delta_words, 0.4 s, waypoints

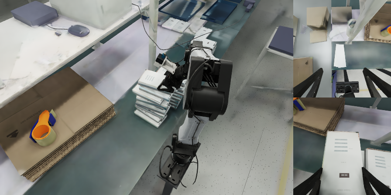R 79 598 579, -62 73 27, 39 -1 92, 84. L -468 412 -116, -40 87 30, 58 -1 81, 95. Camera 834, 1 77 63, 100 -1 0

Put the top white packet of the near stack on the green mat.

R left 109 down 16 near 115 tipaway 1 cw 4 tipleft 1 close 6
